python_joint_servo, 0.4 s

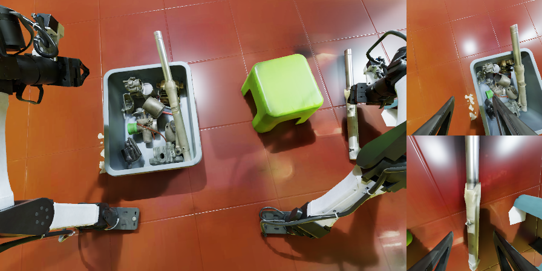R joints -29 127 109 -59 6 -25, 416 -561 85, 16 -20 -97, -10 -98 19, 65. L joints 6 94 108 -72 6 9, 391 333 299, 53 -4 -85, -9 -100 -1, 63. Camera 90 -24 784, 26 2 -97, 2 -100 -2
right.servo_j([-0.510, 2.215, 1.905, -1.030, 0.113, -0.430])
right.gripper.move(0.065)
left.servo_j([0.097, 1.644, 1.878, -1.253, 0.101, 0.163])
left.gripper.move(0.063)

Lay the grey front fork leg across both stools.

right.servo_j([-0.515, 2.269, 1.860, -0.930, 0.113, -0.433])
right.gripper.move(0.064)
left.gripper.move(0.064)
